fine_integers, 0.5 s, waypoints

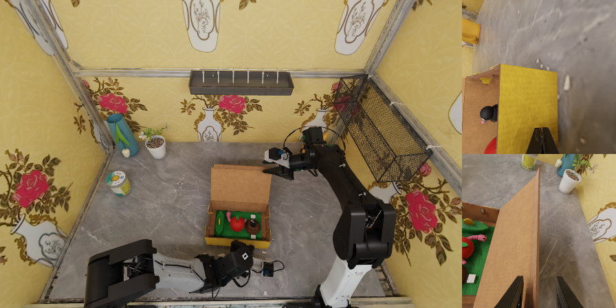R 419 -161 223, 24 82 -52, 94 -7 32, 29. L 193 -104 44, 58 -57 -58, -68 6 -73, 0. Camera -68 -16 845, 66 -2 -75, -2 -100 1
41941,-16052,22288,-16169,-17997,-12245,2895,19334,-10353,4353,-15447,21655,-13432,0

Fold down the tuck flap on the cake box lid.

41711,-16144,21902,-16298,-18033,-12233,2978,19277,-10389,4283,-15408,21734,-13416,0
